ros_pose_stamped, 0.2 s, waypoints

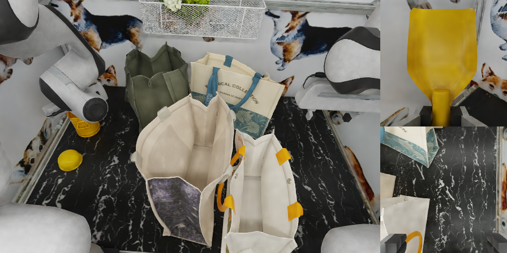R 329 -309 316, -1 0 -100, 0 -100 0, 78. L 516 481 151, 61 66 -44, 73 -68 0, 16. Camera -67 31 717, 64 1 -77, 5 -100 3
right_pose: {position: {x: 0.3294, y: -0.3094, z: 0.3157}, orientation: {x: 1.000, y: 0.000, z: -0.004, w: 0.002}}
right_gripper: {position: 0.0780}
left_pose: {position: {x: 0.5158, y: 0.4809, z: 0.1510}, orientation: {x: -0.778, y: -0.337, z: -0.486, w: 0.211}}
left_gripper: {position: 0.0160}

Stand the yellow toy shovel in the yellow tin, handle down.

left_pose: {position: {x: 0.5056, y: 0.4667, z: 0.1164}, orientation: {x: -0.780, y: -0.338, z: -0.485, w: 0.206}}
left_gripper: {position: 0.0109}
